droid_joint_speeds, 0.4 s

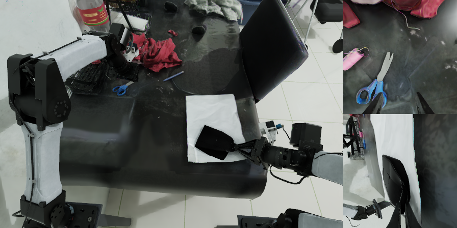R joints -13 81 20 -8 -54 20, 239 -224 43, 39 74 -54, -17 -52 -84, 8. L joints -12 134 115 -52 1 2, 521 194 65, 31 -8 -95, -26 -97 0, 45. Camera 3 -30 615, 53 6 -84, 7 -100 -3

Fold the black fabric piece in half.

[0.00, 0.00, 0.00, 0.02, 0.00, 0.01, 1.00, 0.00, 0.00, 0.00, 0.00, 0.00, 0.00, 0.52]
